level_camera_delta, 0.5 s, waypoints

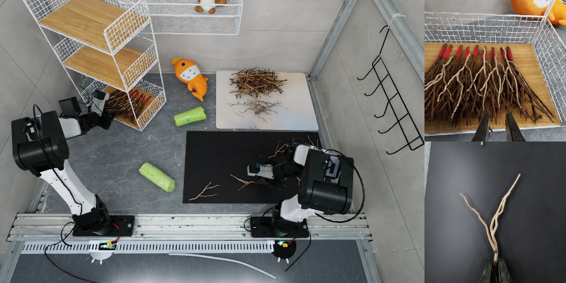R 199 875 342, -59 81 0, 3 2 100, 4. L -384 815 620, 48 48 74, 85 -6 -52, 16. Camera 891, 2 86 51, 100 -3 0

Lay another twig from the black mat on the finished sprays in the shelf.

R471428522503496500496 L578447387517512506511
